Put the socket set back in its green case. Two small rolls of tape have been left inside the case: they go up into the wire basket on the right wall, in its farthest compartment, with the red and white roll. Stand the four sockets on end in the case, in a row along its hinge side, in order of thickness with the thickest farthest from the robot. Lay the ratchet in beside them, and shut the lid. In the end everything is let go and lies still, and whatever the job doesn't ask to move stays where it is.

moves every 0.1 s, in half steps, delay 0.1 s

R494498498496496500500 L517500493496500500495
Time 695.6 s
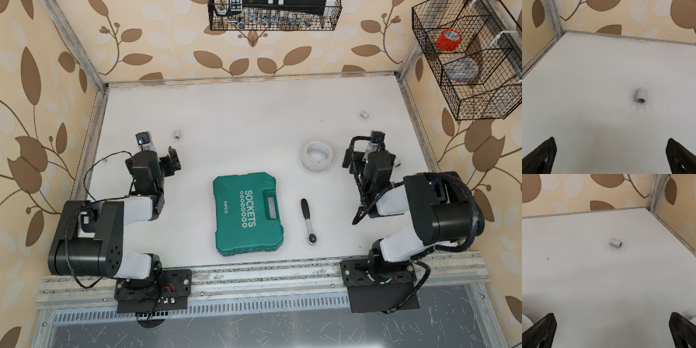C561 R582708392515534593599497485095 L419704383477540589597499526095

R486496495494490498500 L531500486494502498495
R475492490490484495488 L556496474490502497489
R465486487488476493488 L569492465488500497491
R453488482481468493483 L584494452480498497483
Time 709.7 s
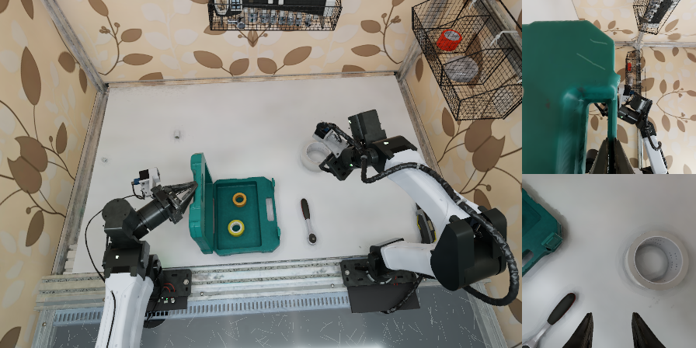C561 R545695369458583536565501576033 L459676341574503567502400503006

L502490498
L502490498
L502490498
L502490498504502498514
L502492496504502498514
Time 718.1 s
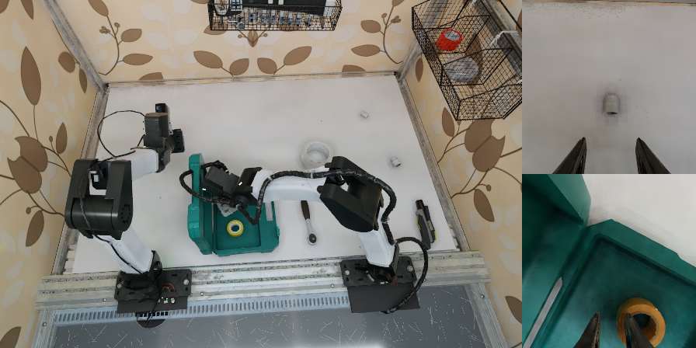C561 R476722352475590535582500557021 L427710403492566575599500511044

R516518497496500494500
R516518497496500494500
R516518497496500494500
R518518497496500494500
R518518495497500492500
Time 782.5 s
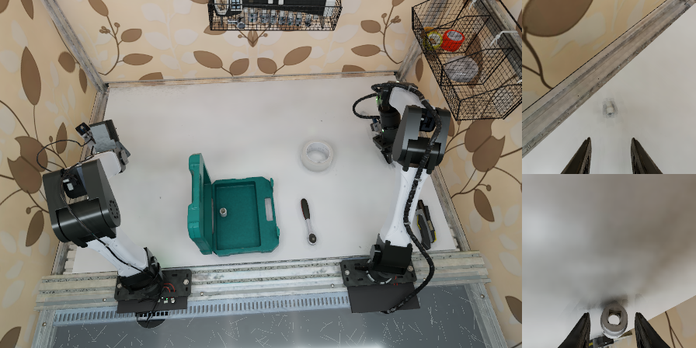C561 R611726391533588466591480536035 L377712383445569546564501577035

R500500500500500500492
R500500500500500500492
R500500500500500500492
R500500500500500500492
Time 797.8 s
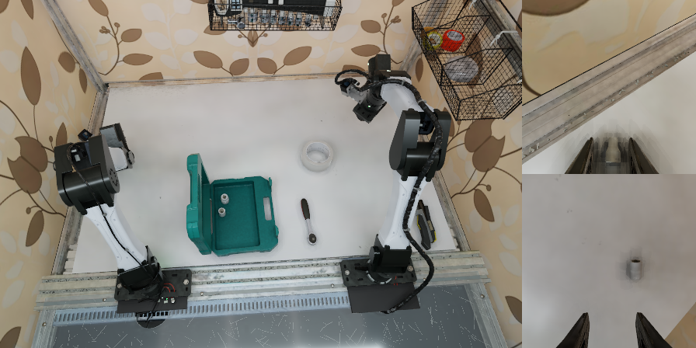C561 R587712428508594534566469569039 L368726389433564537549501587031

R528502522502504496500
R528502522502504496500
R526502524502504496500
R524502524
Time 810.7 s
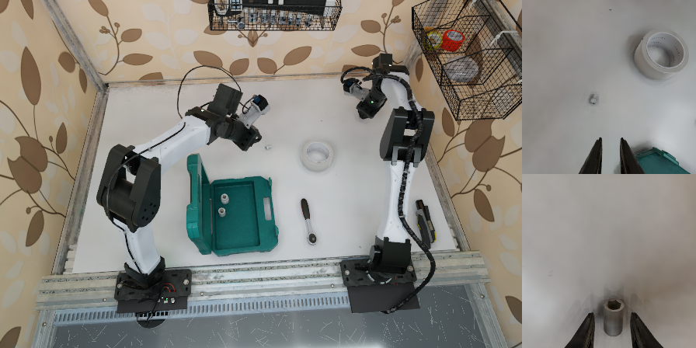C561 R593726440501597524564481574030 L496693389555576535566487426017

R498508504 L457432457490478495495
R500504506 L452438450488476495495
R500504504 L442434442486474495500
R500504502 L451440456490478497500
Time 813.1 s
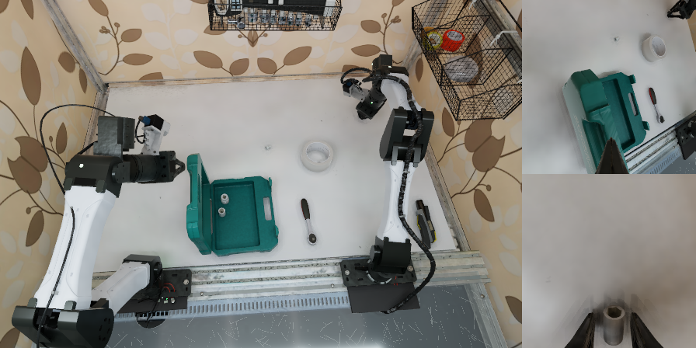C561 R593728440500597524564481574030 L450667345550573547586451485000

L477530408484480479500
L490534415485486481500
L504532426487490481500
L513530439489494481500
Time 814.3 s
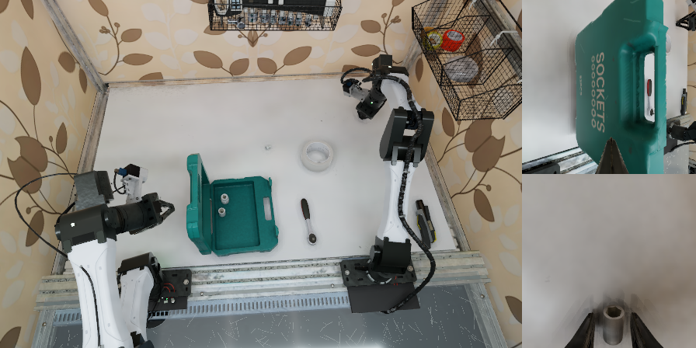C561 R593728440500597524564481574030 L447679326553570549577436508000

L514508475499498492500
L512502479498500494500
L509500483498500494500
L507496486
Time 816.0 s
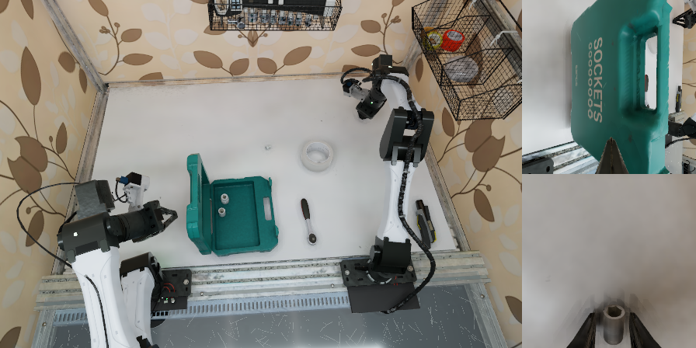C561 R593728440500597524564481574026 L448680323555568549574434508000

R500500500500500500492
R500500500500500500492
R500502498500500500492
R500502498500500500492
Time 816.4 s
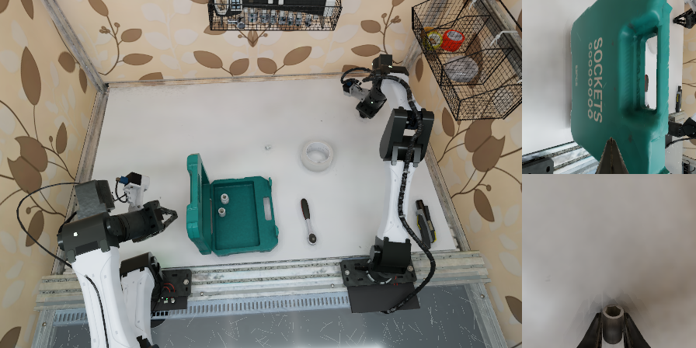C561 R593727440500597524564481574016 L448680323555568549574434508000

R500500500500500500493
R500502500500500500495
R500500500500500500495
R500468498500500500506
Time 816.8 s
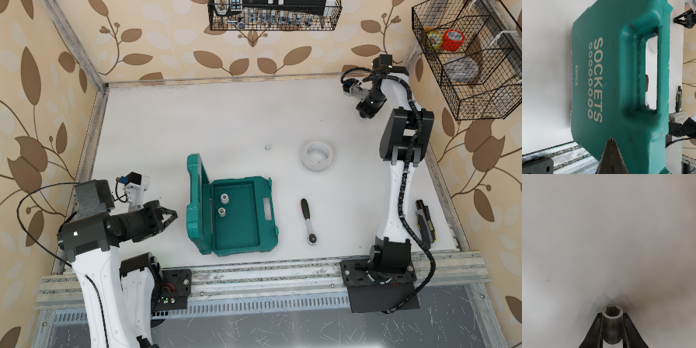C561 R593727440500597524564481574016 L448680323555568548574434509000

R500436500
R490432471496494496500
R483450439492486493500
R474482396482478493500
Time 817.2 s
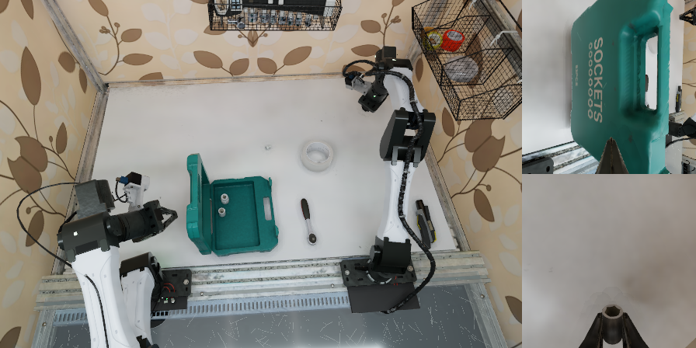C561 R593722437501597523563482575016 L448680323555568548574434509000

R470470395491474491500
R467454409502470494500
R468450413506468494500
R475458410506468498500
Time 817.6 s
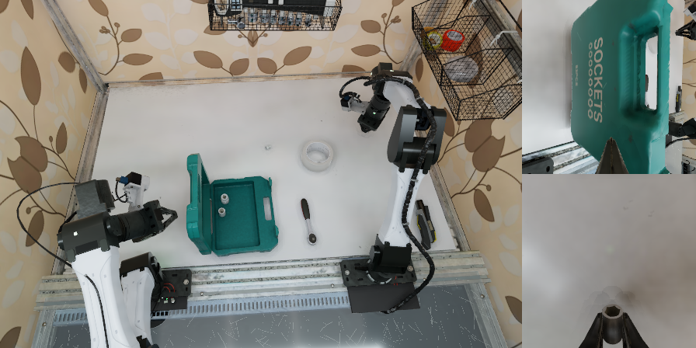C561 R589721416501599510553491584016 L448680323555568548574434509000

R477470404504466500500
R480478396502466504500
R478480394504466506500
R480482394503464510500
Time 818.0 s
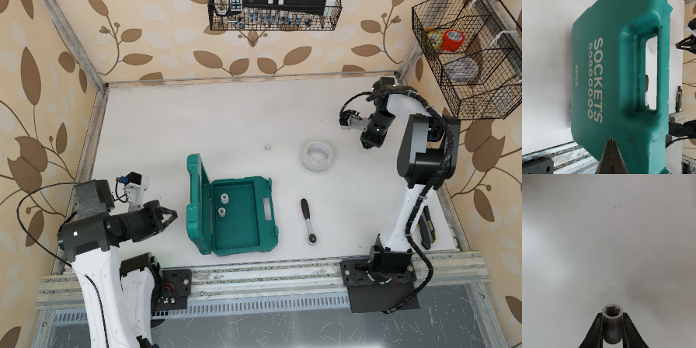C561 R587720396499600506540494591016 L448680323555568549574434509000

R482484392503464512500
R484490393501464516500
R490496389499466518500
R492502395499466520500
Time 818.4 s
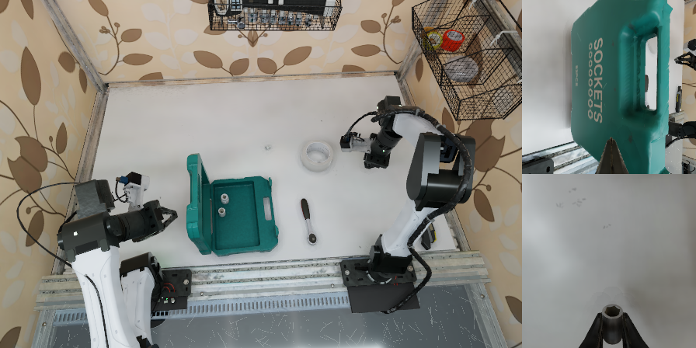C561 R585720377493600503526498597016 L448680323555568549574434508000

R491506399499466520500
R489510433501472518500
R489514463503480514500
R487512489505486510500
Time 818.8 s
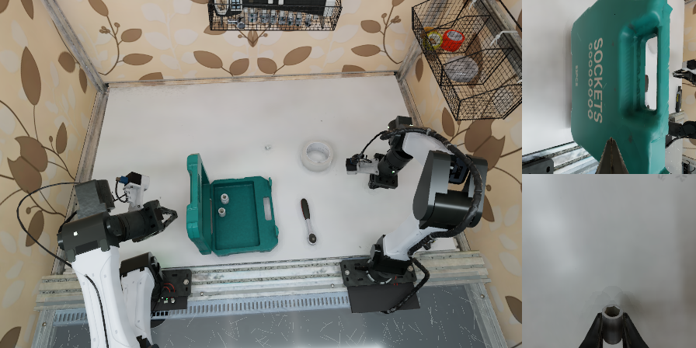C561 R586722364487599499514502599016 L448680323555568549574434508000

R488512495505490508500
R490508495503494508500
R490504495502496506500
R490502495502498506500
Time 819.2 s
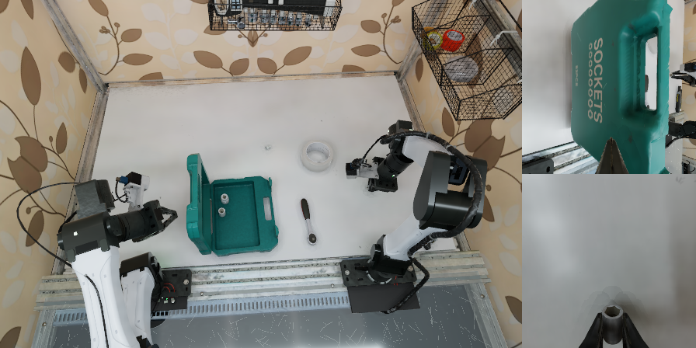C561 R586724364486599501511501599016 L448680323555568549574434508000

R490500493500498506500
R491500491500498506500
R490500493500498506500
R490500493500498506500
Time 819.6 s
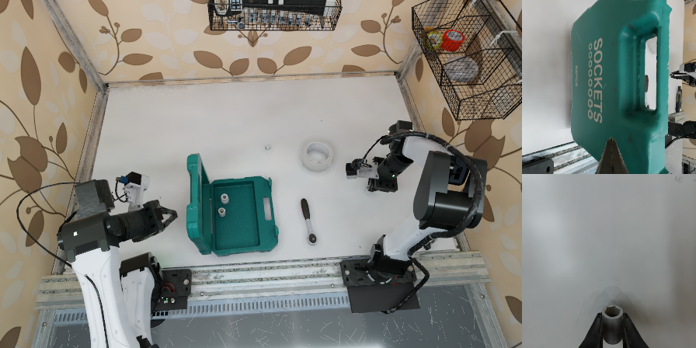C561 R585724364485599501510500599016 L448680323555568549575434508000

R490498493
R494498496
R496496496
R498496498
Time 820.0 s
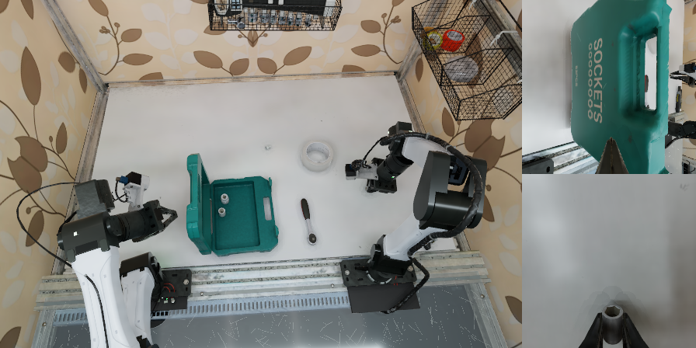C561 R584725363483599501510501600016 L448680323555568549575434508000

R500496498
hold
hold
hold
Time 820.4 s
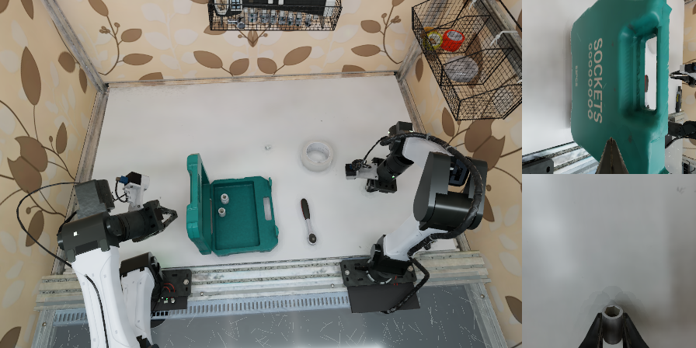C561 R584724363483599501510501600016 L448680323555568549575434508000

hold
R500506498
R500512498
R500514498
R502514502
R501516508
R503516510
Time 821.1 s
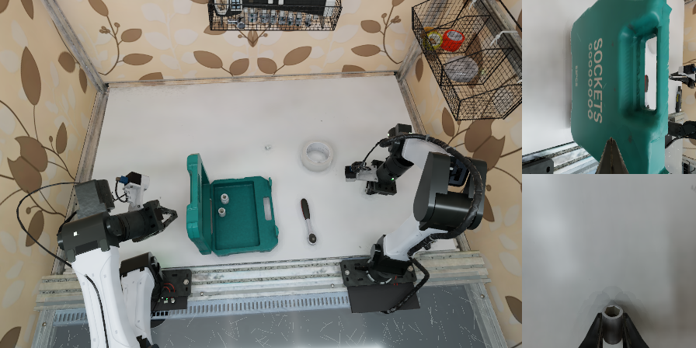C561 R584725362483598500510502600016 L448680323555568549575434508000

R501518510
R501516510
R501514508
R501512508
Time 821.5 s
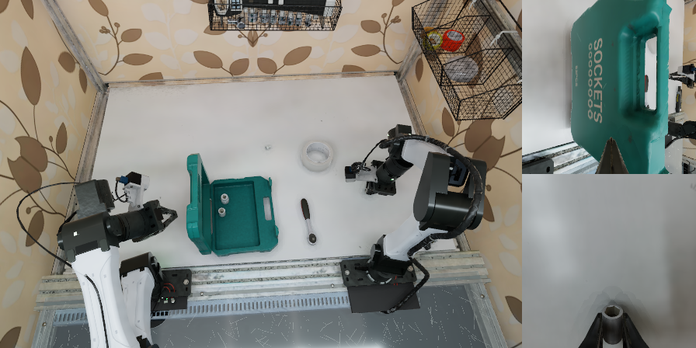C561 R584726362483599501510500600016 L448680323555568549575434508000

R502512506
R502512506
R502512506
R502510504
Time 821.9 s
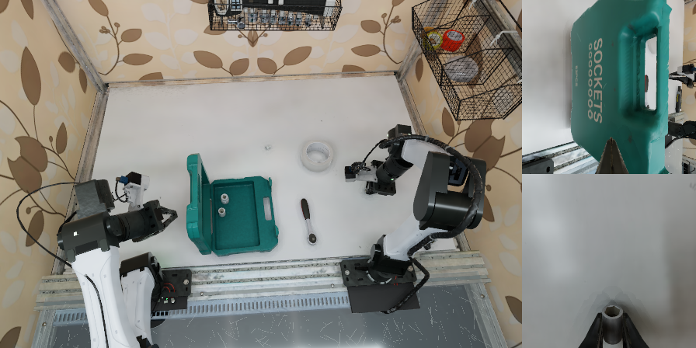C561 R584727362483599501510501600016 L448680323555568549575434508000

R502506504
hold
hold
hold
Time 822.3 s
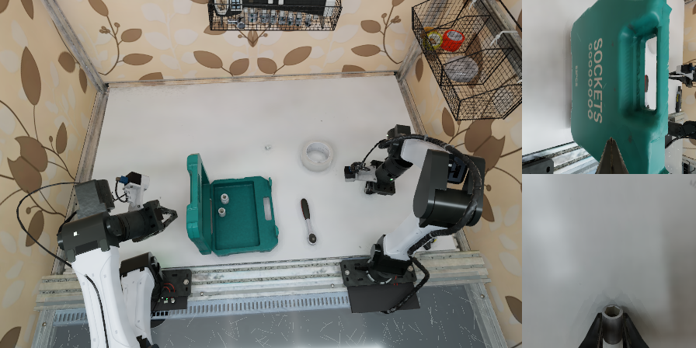C561 R584727363483599501510500600016 L448680323555568549575434508000

hold
R500500500498500500514
R500502500498500500513
R500500500500500500509
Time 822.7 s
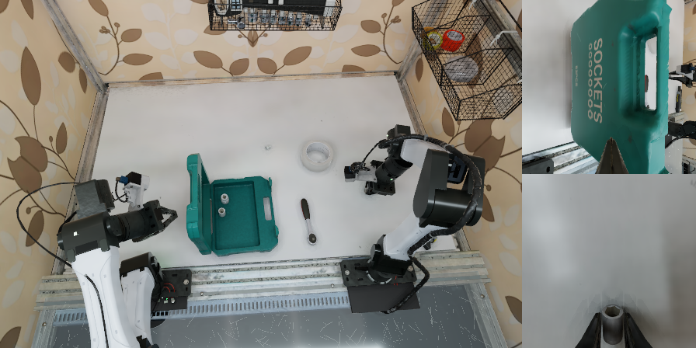C561 R584728363483598500510501600028 L448680323555568549575434508000

hold
R500496502
R500496502
R500494502499500486500
R500492502498500472500
R500492502497500460500
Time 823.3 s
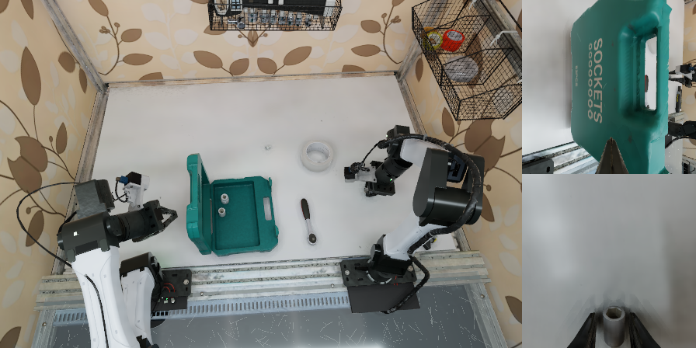C561 R584728363486599499508502600028 L448680323555568549575434508000

R504488502498504452500
R512486503500508450500
R516486503500510448500
R518486505500510446500
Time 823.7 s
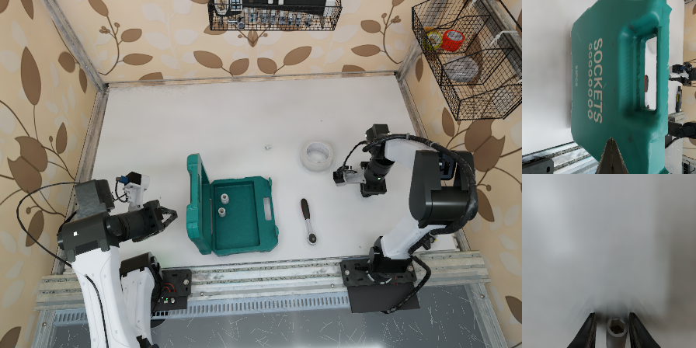C561 R582728362508600497506502600028 L448680323555568549575434508000

R518488505498508446500
R518494501496508446500
R518496497496510446500
R518494497497510458500
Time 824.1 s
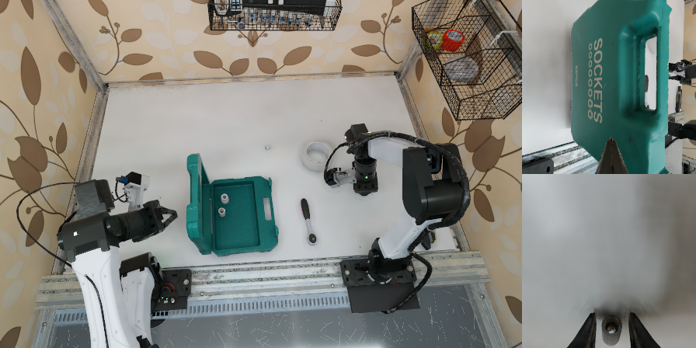C561 R582728363530595496506502600028 L448680323555568549575434508000

R518494497500508472500
R518496497501508482500
R514498497499504488500
R512500497499504490500
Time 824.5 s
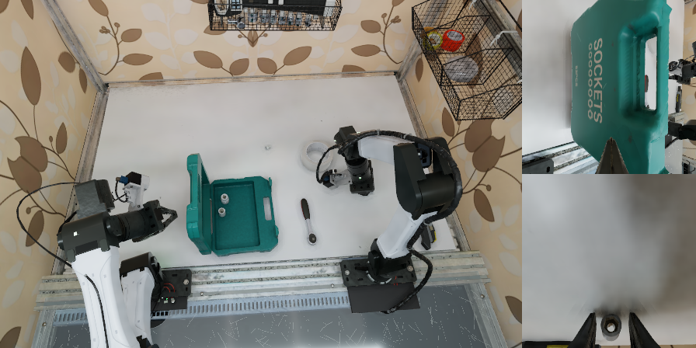C561 R583728364539592496508500600028 L448680323555568549575434508000

R510500497499502492500
R508498497499502492500
R508498497498502494500
R508498497498502494500
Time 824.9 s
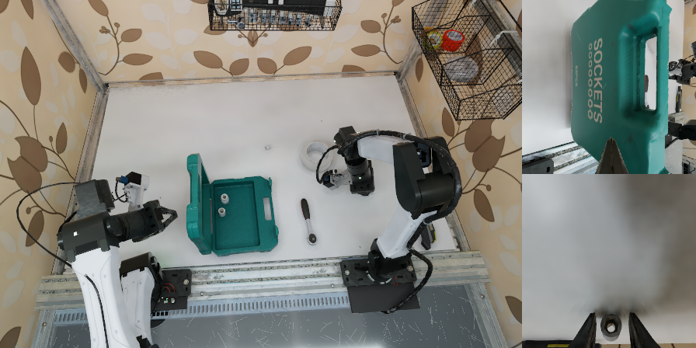C561 R583728364540592496509500600028 L448680323555568549575434508000

R508498497498502494500
R504498496
R502498496
hold
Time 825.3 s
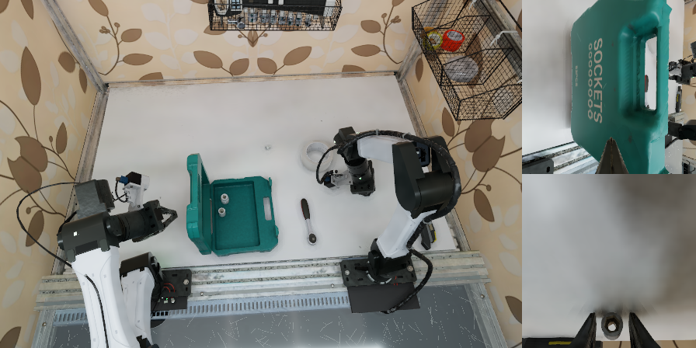C561 R584728363542591495510501599028 L448680323555568549575434508000

hold
hold
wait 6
R500500502500500500495
R500500502500500500495
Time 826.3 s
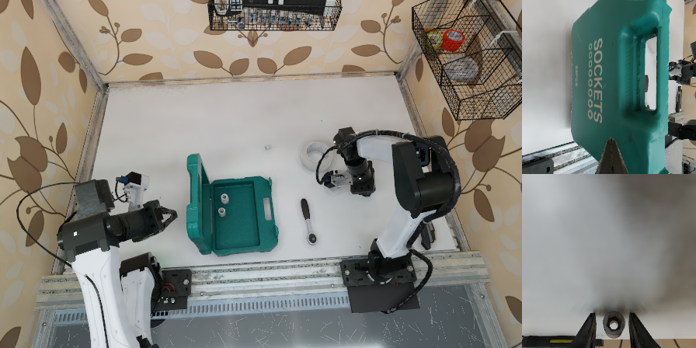C561 R584728363542590495510501599027 L448680323555568549575434508000

R500500502500500500492
R500502500498500500492
R500502498498500500492
R500502498498500500492
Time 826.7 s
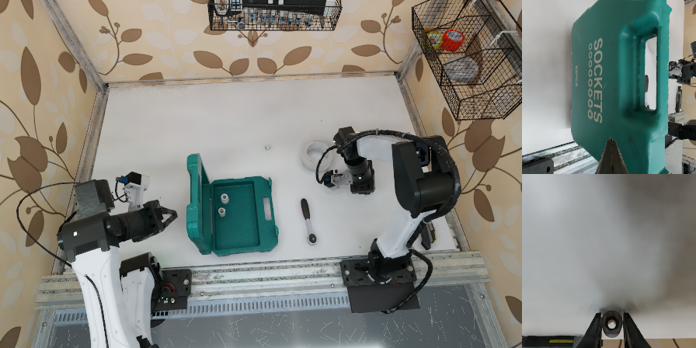C561 R584728363542590495510501599016 L448680323555568549575434508000

R500500498500500500493
R500500498500500500495
R500500498500500500495
R500468498500500500506
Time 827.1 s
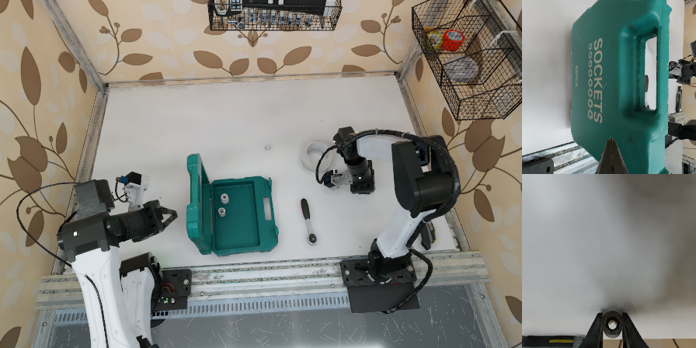C561 R584728363542590495510501599016 L448680323555568549575434508000

R500434498
R474428496507500511500
R447432490519498519500
R422452476522498528500
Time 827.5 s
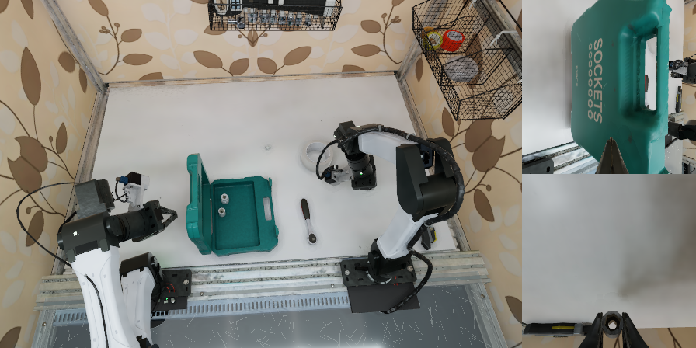C561 R582720364541591499509498600016 L448680323555568549575434508000

R408466469522498534500
R398476466521500540500
R390478466521502544500
R382478471523502546500
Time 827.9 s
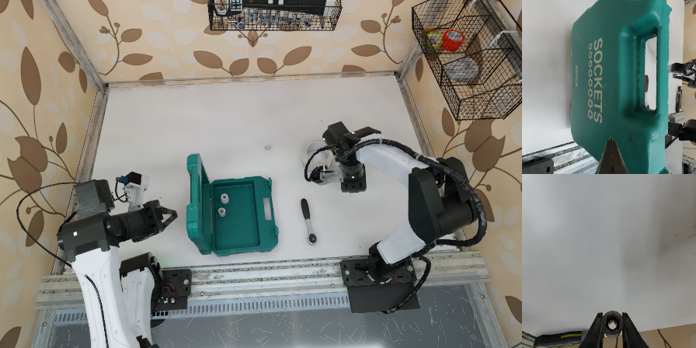C561 R566714359526596510504488599016 L448680323555568549575434508000

R375478477526502550500
R373480480526502552500
R373478482526502556500
R371476486524502558500
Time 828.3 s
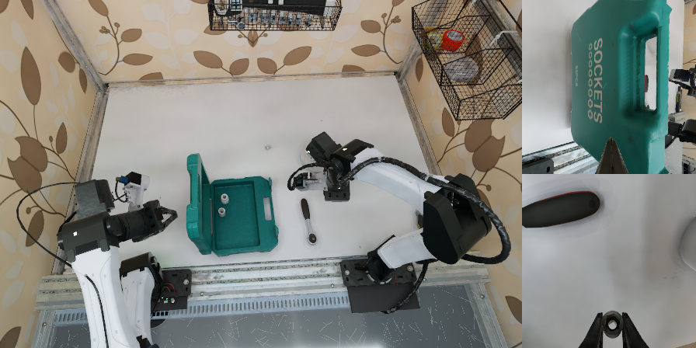C561 R549712353506598520503480598016 L448680323555568549575434508000

R366474490524500560500
R362470492521498562500
R358468491519498564500
R354462491517496565500
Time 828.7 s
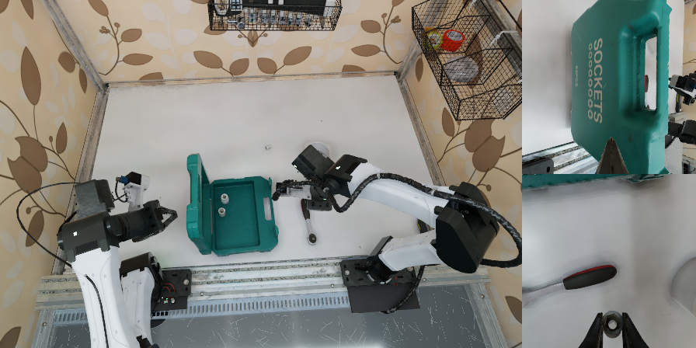C561 R531710349484595527504473596016 L448680323555568549575434508000

R350458491515496567500
R346454489511494569500
R343454486509494569500
R341460484501492568500
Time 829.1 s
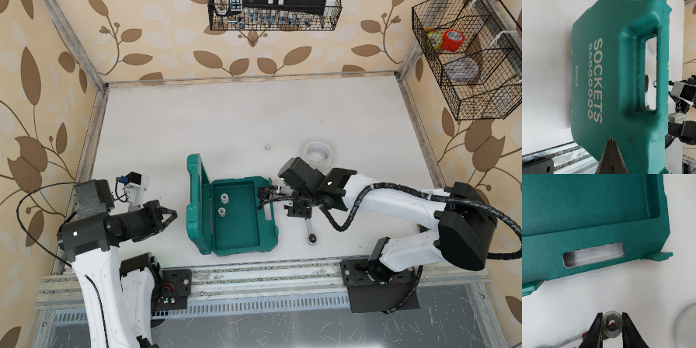C561 R512708344461587530506470595016 L448680323555568549575434508000

R341462480497490568500
R347468479489490565500
R352468473485488565500
R368478474479488563500
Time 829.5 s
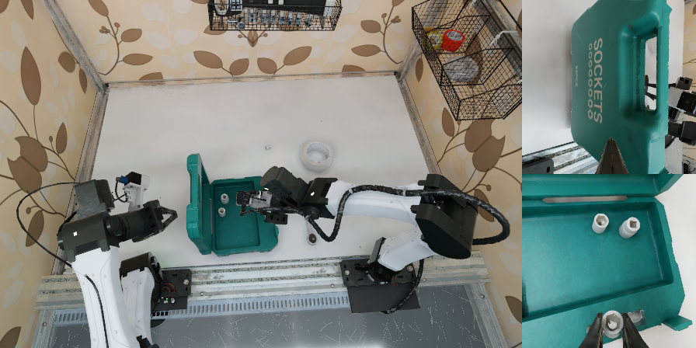C561 R494710339443579522507477597016 L448680323555568549575434508000

R380482475475488560500
R399488480476488554500
R413494479478486549500
R429490483483486543500
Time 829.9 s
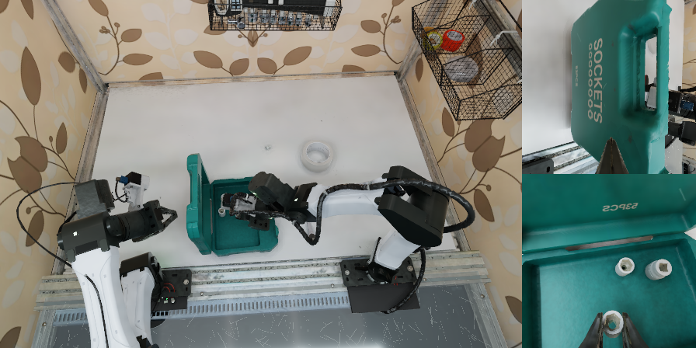C561 R481716335431571510506492600016 L448680323555568549575434508000

R439484485485488539500
R448474492491492535500
R458470495494492532500
R468466500498494528500
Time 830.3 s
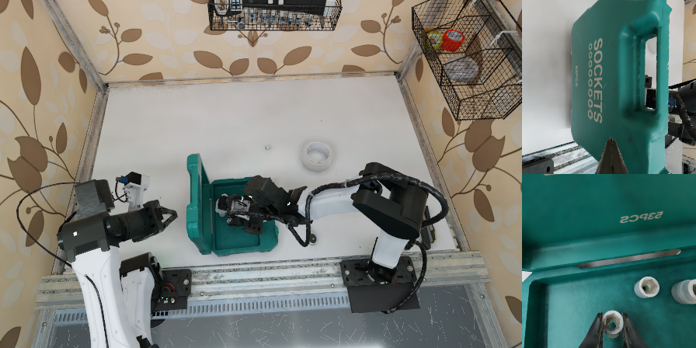C561 R476719333425566502503500600016 L448680323555568549575434508000

R474466502500496524500
R478468502502496520500
R482470503503498518500
R482472503503498518500
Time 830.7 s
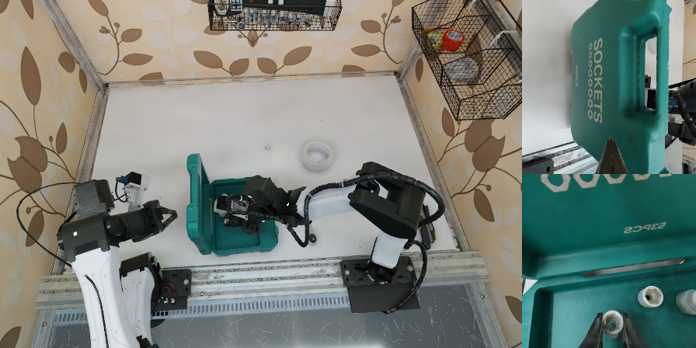C561 R475718333423564500502501600016 L448680323555568549575434508000

R482472503503498518500
R484474505503498516500
R486476505503498514500
R490482503503500510500
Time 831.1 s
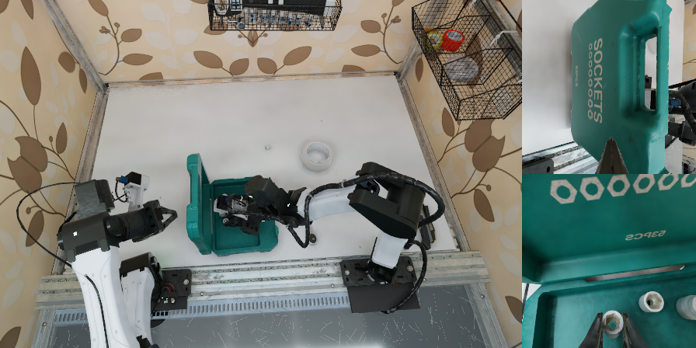C561 R474716332420560499500501600016 L448680323555568549575434508000

R494488504502500506500
R498494504
R500496504
hold
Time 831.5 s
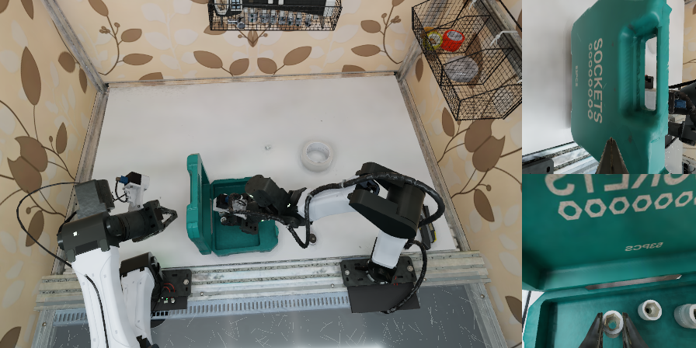C561 R473715332419558500500501600016 L448680323555568549575434508000

hold
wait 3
R494508500
R488518501
R488528501
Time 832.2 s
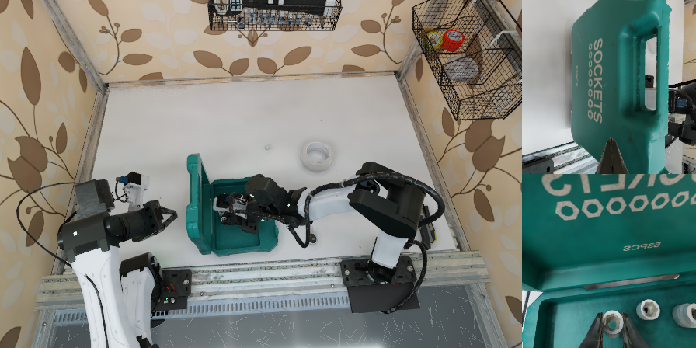C561 R473715333419558500500501600016 L448680323555568549575434508000

R488532499
R490520501
R490514501
R494514502
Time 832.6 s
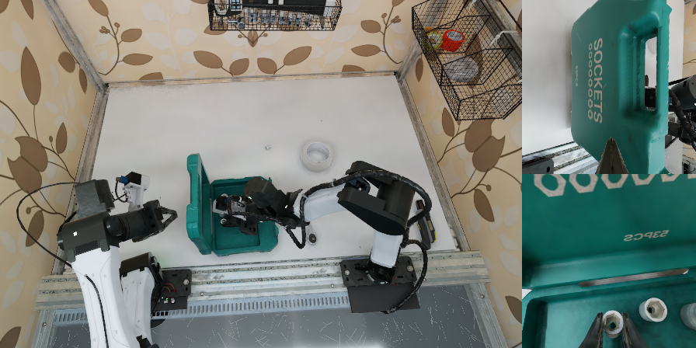C561 R472720333419559500500501600016 L448680323555568549575434508000

R496516500
R498518498
R500518496
R500520496
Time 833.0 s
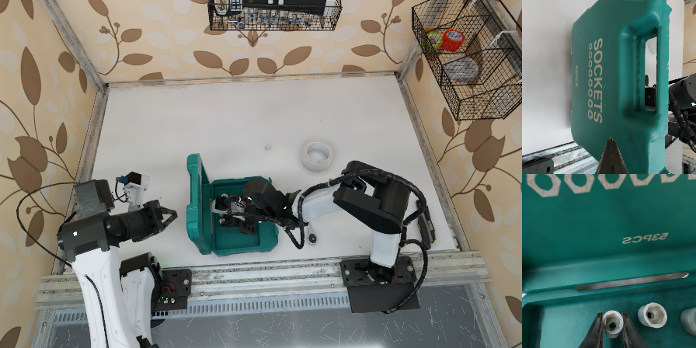C561 R471721334418558500500501600016 L448680323555568549575434508000

R502522496
R502522496
R502522496
R502518496
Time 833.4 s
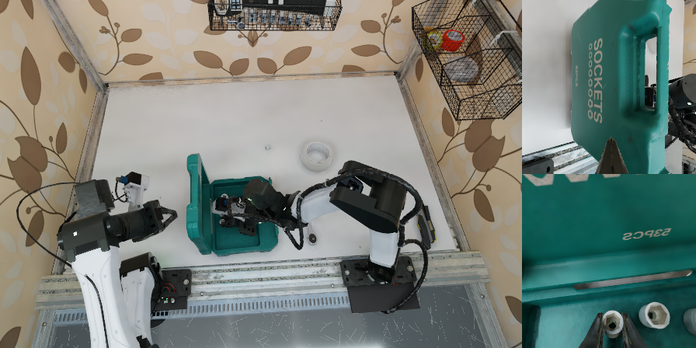C561 R471722334418558500500501600016 L448680323555568549575434508000

R502514496
R502512494
R502512494
R504514494
